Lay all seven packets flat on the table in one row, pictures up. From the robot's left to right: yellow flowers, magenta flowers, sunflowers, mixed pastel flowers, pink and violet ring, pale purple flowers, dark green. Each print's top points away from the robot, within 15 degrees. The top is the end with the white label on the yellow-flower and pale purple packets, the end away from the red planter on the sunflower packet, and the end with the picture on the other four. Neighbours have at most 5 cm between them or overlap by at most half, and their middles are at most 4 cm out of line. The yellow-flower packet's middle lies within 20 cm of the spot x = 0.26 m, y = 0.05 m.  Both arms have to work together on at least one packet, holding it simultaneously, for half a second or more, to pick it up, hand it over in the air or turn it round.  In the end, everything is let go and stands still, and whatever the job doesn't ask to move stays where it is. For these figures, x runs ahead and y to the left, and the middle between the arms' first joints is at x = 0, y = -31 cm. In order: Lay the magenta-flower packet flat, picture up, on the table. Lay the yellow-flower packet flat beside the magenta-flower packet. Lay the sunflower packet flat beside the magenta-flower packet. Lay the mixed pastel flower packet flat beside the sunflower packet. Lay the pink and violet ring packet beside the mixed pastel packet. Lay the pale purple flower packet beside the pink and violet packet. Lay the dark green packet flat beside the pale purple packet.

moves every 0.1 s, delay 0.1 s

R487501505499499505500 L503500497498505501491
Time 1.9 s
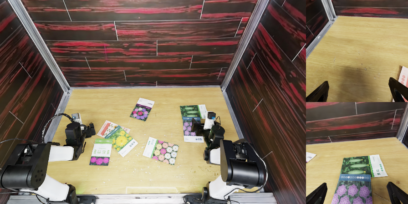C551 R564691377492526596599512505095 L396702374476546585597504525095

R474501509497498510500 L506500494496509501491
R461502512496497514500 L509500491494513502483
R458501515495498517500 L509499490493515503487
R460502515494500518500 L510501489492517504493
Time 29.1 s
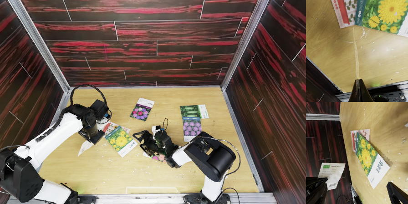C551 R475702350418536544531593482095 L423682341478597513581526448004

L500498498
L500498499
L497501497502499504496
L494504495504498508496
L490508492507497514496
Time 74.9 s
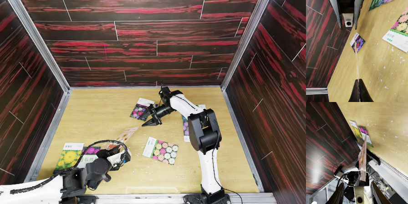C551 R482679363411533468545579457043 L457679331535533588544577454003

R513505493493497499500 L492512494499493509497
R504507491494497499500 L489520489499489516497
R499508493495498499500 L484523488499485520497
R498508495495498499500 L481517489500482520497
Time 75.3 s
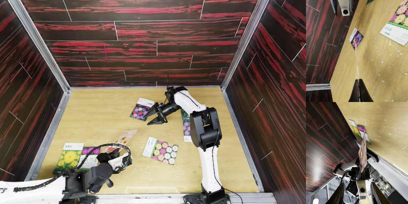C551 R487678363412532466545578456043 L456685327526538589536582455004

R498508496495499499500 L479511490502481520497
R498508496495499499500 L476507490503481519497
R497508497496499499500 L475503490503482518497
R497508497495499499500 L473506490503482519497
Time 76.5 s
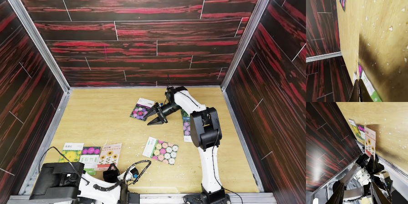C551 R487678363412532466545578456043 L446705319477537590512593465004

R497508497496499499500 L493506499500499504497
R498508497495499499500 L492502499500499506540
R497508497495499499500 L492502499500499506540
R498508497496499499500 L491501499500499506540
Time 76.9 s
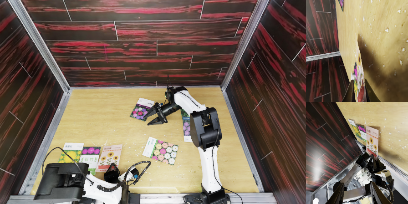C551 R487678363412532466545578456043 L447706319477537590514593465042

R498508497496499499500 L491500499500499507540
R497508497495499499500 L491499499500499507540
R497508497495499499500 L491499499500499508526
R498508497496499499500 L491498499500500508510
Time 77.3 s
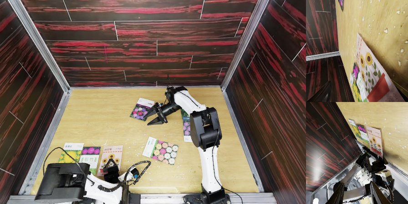C551 R487678363412532466545578456043 L447707319477537590515593465091

R498508497496499499500 L491498499500500508500
R498508497496499499500 L491498499500500508500
R497508497496499499500 L491498499500500508500
R497508497495499499500 L491498499500500508500
R498508497496499499500 L494492489500500508500
R498508497496499499500 L497486478500499508500
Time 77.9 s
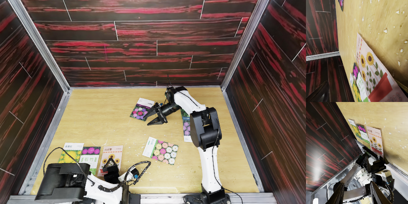C551 R487678363412532466545578456043 L447707318477537590514593465094

R498507497496499500500 L500478470500499507500
R498507497496499500500 L499473471500497506500
R498507497496499499500 L492475480501496507500
R498507497496499499500 L487473489501495509500
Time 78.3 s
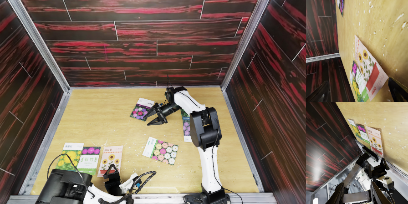C551 R487678362412532466545578456043 L451703308481539590514592464094

R498506497496499499500 L487471494502495509500
R498506497496499499500 L490472496502496508500
R498506497496499500500 L492472498501498507500
R498507498496499500500 L492473500501498506500
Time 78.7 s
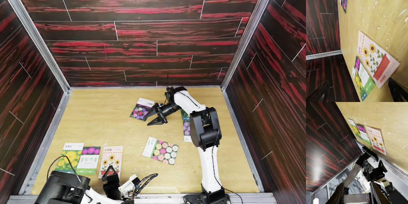C551 R487678362412532466545577456043 L450698307477538590513593464094

R498507498496499500500 L492474500501498506500
R498506498496499500500 L493476500501499506500
R498505498497499500500 L493477501501499507500
R498504498497499500500 L493477501501499506500
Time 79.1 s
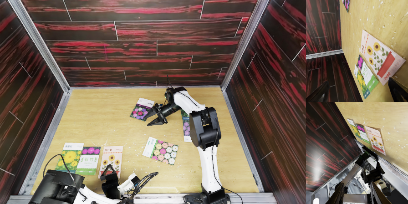C551 R487679362412532465546577455043 L450694307477538590513593464094

R498504498497500500500 L494478500501499506500
R498504498497500500500 L494479500501499506500
R498504498497500500500 L494482500501499506500
R498504498496500500500 L494485501501499506500
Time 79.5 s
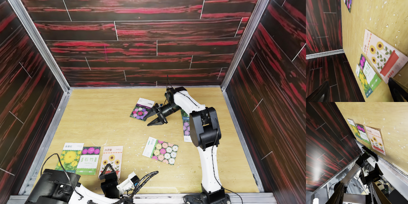C551 R487679362412532465545577456043 L450692307477538590513593464094

R498504498496500499500 L495487501501499506500
R498504498496500499500 L495487501501499505500
R498504498497499499500 L495487500501499505500
R498504498497499500500 L495487500501499505500
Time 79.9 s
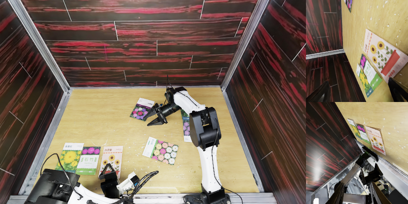C551 R486679362412532465545577455043 L449691307476538590512593464094

R499504498497499500500 L495488501501499505500
R499504499 L495488501501499505500
R498503499 L495488501501499505500
R498503499 L495488500501499505500
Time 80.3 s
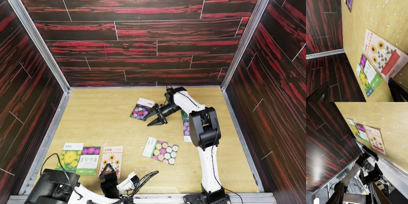C551 R486679362412532465546577455043 L449691307476538590512593464094

R498502499 L495488500501499505500
R498502499 L495488501501499505500
R498502499 L495488501501499505500
R498502499 L495488501501499505500
R499502500 L495488501501499505500
L495488501501499505500
L495489500501499505500
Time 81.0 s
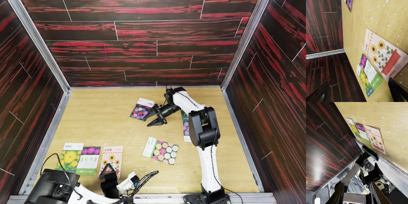C551 R486680362412531464546576454043 L449690307476537590512593465094

L495491501501499504500
L496494501501500503500
L497496500
L497496500
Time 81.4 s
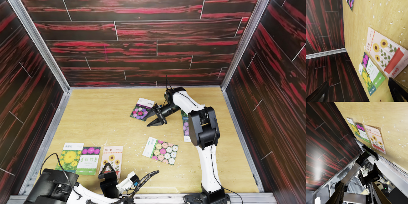C551 R486680362412531464546576454043 L449689307475536590510593465094

L497497500
L498497500
L498497500
L498497500
L498497500
L498497500
L498497500
L499498500
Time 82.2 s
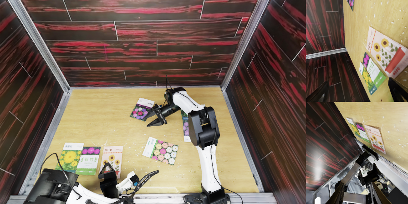C551 R486680362412531464546576454043 L448688307475536590509593465094

hold
hold
hold
R500502498503498496500 L498502505495499498495
R500503495507496493500 L496504510490498496495
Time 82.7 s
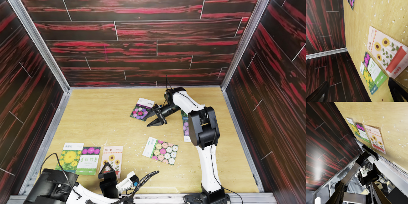C551 R486680362412531464546576454043 L448688307475536590509593465092

R500506492512493488506 L494507516483497494489
R501508489516490484506 L491512520478497493491
R501507487520488481507 L493517521475499494487
R503504487522488480500 L496520520474501494491
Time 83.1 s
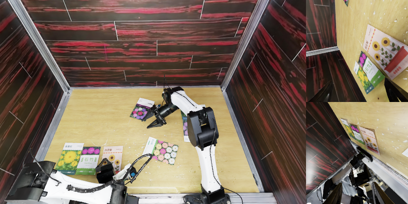C551 R485683360417541461555575462049 L445687312473552581521585452080

R505502487523488480505 L500521519473502493487
R507499489524488480500 L503521518473504493491
R507499492523489481506 L505520517474505492487
R508499494522490483500 L507519515477506492491
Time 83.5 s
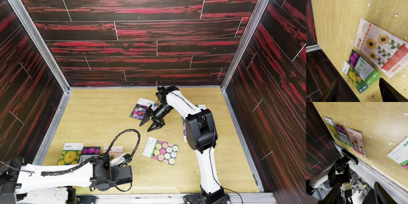C551 R485685356433562460572568485057 L440690320474575561532566432061

R508499496519492485500 L509517512481506492500
R508497499515494489500 L512513508487506493500
R508496501514495490500 L513509508490506493492
R507496501513496491500 L513507509491504492492
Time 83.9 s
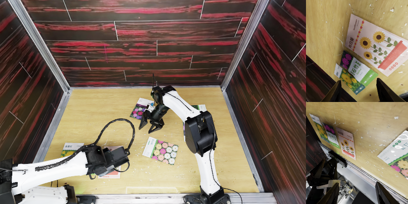C551 R485687354443573462580560497059 L438694321477585547533552421053

R506494499514496491500 L511505512492502491495
R505493498514495492500 L512503514492502491500
R504492499514495492500 L513502515493502491500
R505494500512496493500 L514502514494503491500
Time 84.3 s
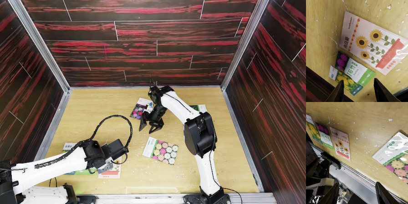C551 R486687353450579465583555505059 L437695323480591537537542417048

R505495502510498495500 L515503511497503493500
R505493503509499497500 L515503509499503494500
R505492504508499498500 L515501509501503495500
R504492503508499498500 L514500510502502495500
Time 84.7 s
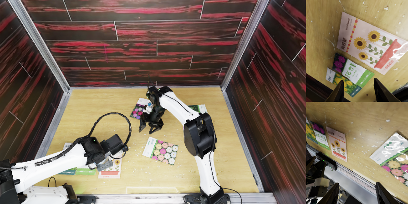C551 R486688353453582466585552508059 L437696323482593533537537415048

R504492503508499498500 L513500511502502495500
R504492503507500498500 L513500511502502495500
R503492502507500499500 L513500511503502495500
R503491502507500499500 L513500511503501495500
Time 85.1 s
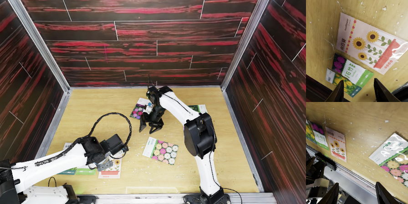C551 R486688353453582467585552508059 L437696323482593532536537414048

R503491502507500499500 L513500511503501495500
R503492502507500499500 L512500511503501495500
R503492502507500499500 L512500511503501495500
R503492502507500499500 L512500511503501495500
R504492501506500499500 L512500511503501495500
R504493501506500498500 L512500511503501495500
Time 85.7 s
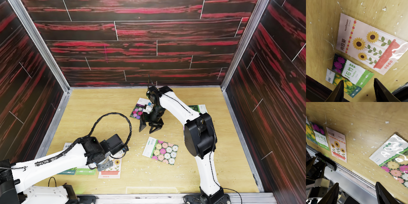C551 R486687353453582468585552509059 L438696323483593533536537414048

R503494501505500499500 L511500510502501496500
R503497501504500498500 L509500507502500497500
R502498501504500498500 L506499505
R502497501503500498500 L504499503
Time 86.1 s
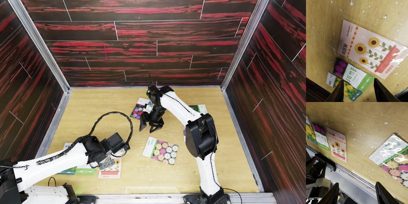C551 R486686353453583469585552510059 L440696325485593534537537415048

R502497501503500499500 L503499502
R502497501503500499500 L503499502
R502497501503500499500 L503499502
R502497501503500499500 L503499502
R502497501503500499500 L503499502
R502497501503500499500 L503499502
R502497500 L503499502
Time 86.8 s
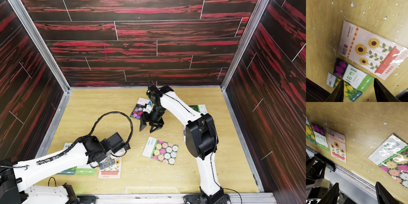C551 R487686354454584470585551511059 L440696326486593534537537415048

L502499501
hold
R500502500
hold
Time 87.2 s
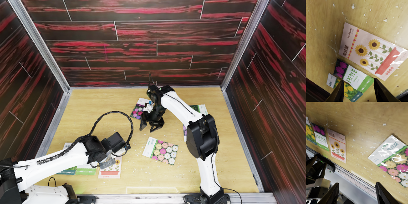C551 R487685354454584472585551512059 L441696326486593535537537415048

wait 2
R500502497504498496506 L495502510497501496493
R500504495507495493506 L490504520495502492493
R500504493511493489506 L485506531492504487487
R501503494514492487500 L487507534491508484490
R503503497513493489500 L494506527492510485495
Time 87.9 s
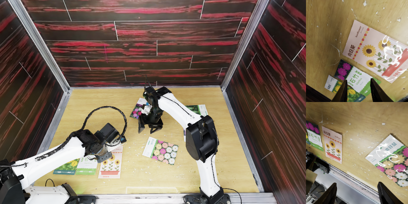C551 R486686351462589475588544520066 L435697333492595529544530415035

R505504499513493488500 L498506528492512484490
R506506500514493487500 L498505532492513482490
R505506500513494488500 L498504529493511483494
R505505499514493487507 L496505530493511482491
